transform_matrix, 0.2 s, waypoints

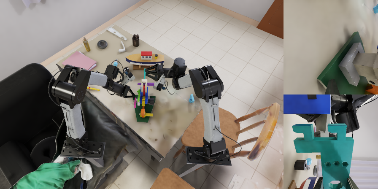R 416 8 123, 1 100 0, -5 0 100, 32. L 316 82 24, 1 -77 -64, -50 -56 66, 0. Camera -189 0 857, 53 3 -85, 5 -100 -1
right matrix: -0.999 -0.046 0.005 0.416 0.005 0.001 1.000 0.008 -0.046 0.999 -0.001 0.123; gripper: 0.032
left matrix: 0.866 -0.501 0.007 0.316 -0.317 -0.559 -0.766 0.082 0.387 0.661 -0.642 0.024; gripper: 0.000

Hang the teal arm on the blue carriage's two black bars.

right matrix: -0.999 -0.036 0.021 0.417 0.021 0.003 1.000 0.003 -0.036 0.999 -0.002 0.120; gripper: 0.000
left matrix: 0.878 -0.479 -0.003 0.312 -0.324 -0.588 -0.741 0.085 0.354 0.652 -0.671 0.013
